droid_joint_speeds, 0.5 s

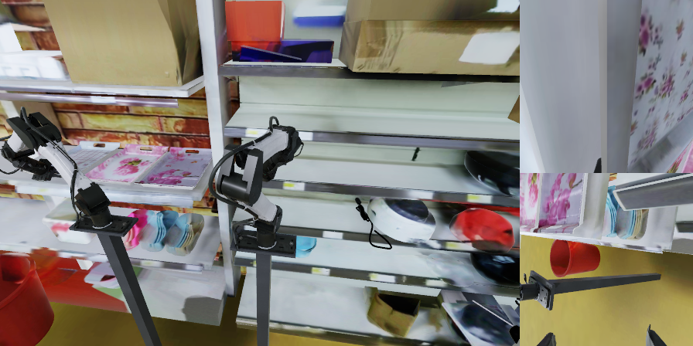R joints -19 51 48 -79 -51 -15, 162 -228 389, 34 70 -63, 15 -70 -70, 56. L joints 72 127 92 -39 39 -25, 244 726 235, 66 1 -75, 75 2 66, 3. Camera -628 -389 855, 85 14 -50, 16 -99 0

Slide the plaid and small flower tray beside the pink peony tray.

[0.00, 0.00, 0.00, -0.01, 0.00, 0.00, 0.38, 0.00, 0.00, -0.01, 0.02, -0.01, 0.01, 1.00]
